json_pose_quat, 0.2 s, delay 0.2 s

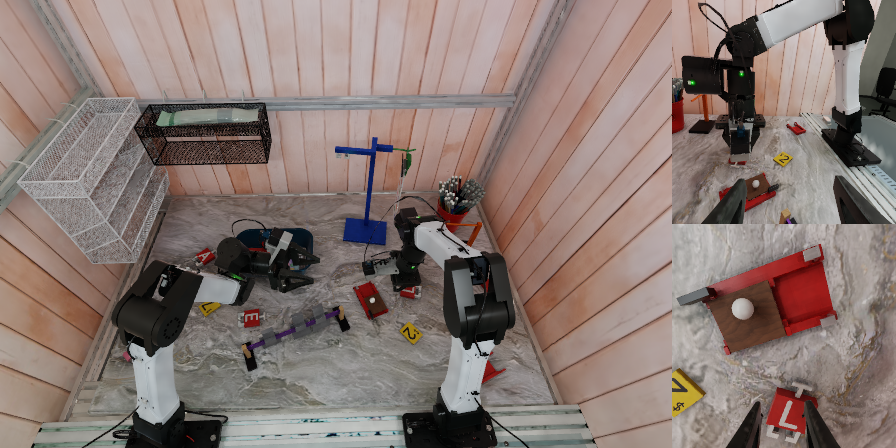R 349 -232 62, -3 16 -99, 100 4 -2, 30. L 310 -6 211, -21 -97 6, -96 22 16, 62. Camera -114 -51 893, 64 -2 -77, -3 -100 0
{"right": {"position": [0.349, -0.232, 0.062], "rotation": [0.067, -0.689, -0.720, -0.050], "gripper": 0.030}, "left": {"position": [0.310, -0.006, 0.211], "rotation": [0.603, 0.471, -0.497, 0.409], "gripper": 0.062}}

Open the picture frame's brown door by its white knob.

{"right": {"position": [0.328, -0.202, 0.071], "rotation": [0.115, -0.608, -0.781, -0.079]}, "left": {"position": [0.309, -0.005, 0.210], "rotation": [0.603, 0.472, -0.497, 0.409]}}
